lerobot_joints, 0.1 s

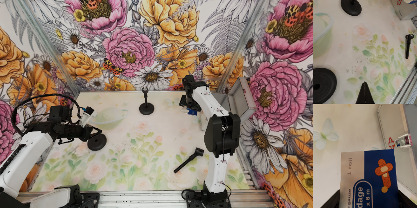R joints 9 117 107 -64 14 32, 456 -279 153, 30 -21 -93, -44 -89 5, 82. L joints 5 71 56 -53 40 23, 269 221 192, 36 -62 -70, -53 -75 39, 0. Camera -68 -61 797, 65 -1 -76, -1 -100 0
{"right_j1.pos": 8.8, "right_j2.pos": 117.3, "right_j3.pos": 106.8, "right_j4.pos": -64.2, "right_j5.pos": 14.0, "right_j6.pos": 32.1, "right_grip.pos": 85, "left_j1.pos": 5.4, "left_j2.pos": 70.5, "left_j3.pos": 56.3, "left_j4.pos": -53.3, "left_j5.pos": 40.0, "left_j6.pos": 23.0, "left_grip.pos": 0}

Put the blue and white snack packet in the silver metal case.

{"right_j1.pos": 2.7, "right_j2.pos": 112.0, "right_j3.pos": 106.3, "right_j4.pos": -63.3, "right_j5.pos": 9.7, "right_j6.pos": 22.4, "right_grip.pos": 79, "left_j1.pos": 5.4, "left_j2.pos": 70.5, "left_j3.pos": 56.3, "left_j4.pos": -53.3, "left_j5.pos": 40.0, "left_j6.pos": 23.0, "left_grip.pos": 0}
